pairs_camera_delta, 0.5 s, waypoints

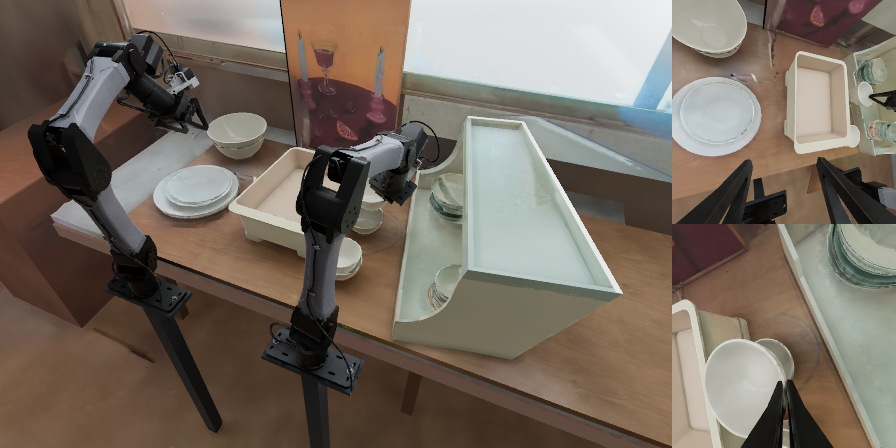R 138 -69 1107, 1 33 94, 78 59 -21, 6. L -355 -243 1057, 47 39 79, 85 3 -53, 70. Camera 850, -1 -73 -68

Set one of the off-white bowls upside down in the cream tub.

R: position x=-7 y=-74 z=-72 rotation rx=+9.3 ry=-12.6 rz=+9.6 grip=-6 | L: position x=+42 y=-1 z=+6 rotation rx=-8.6 ry=+12.4 rz=-12.9
